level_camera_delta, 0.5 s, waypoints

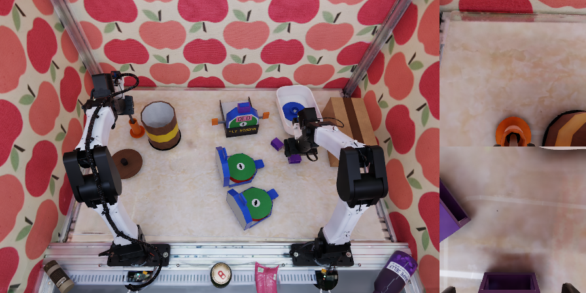R 316 919 526, -2 97 23, 100 0 9, 75. L -347 778 647, -3 74 68, 100 0 4, 20. Camera 963, 1 86 51, 100 -1 0

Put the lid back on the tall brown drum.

R501524489494501499501 L501504492496500499532
